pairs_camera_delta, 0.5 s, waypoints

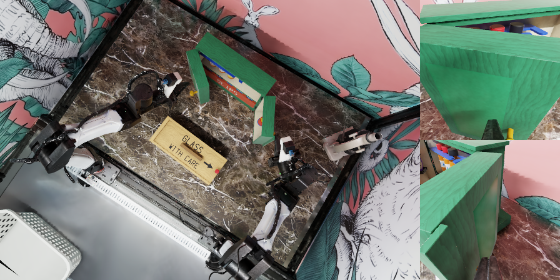R 232 -7 1044, -23 -90 38, 97 -24 3, 0. L -87 -197 1069, 82 -46 34, 53 84 -13, 0. Camera 1229, 0 -12 -99

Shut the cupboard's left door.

R: position x=+0 y=+0 z=+0 rotation rx=+0.0 ry=-0.1 rz=+0.0 | L: position x=+4 y=+7 z=-3 rotation rx=+1.6 ry=+0.5 rz=+2.2
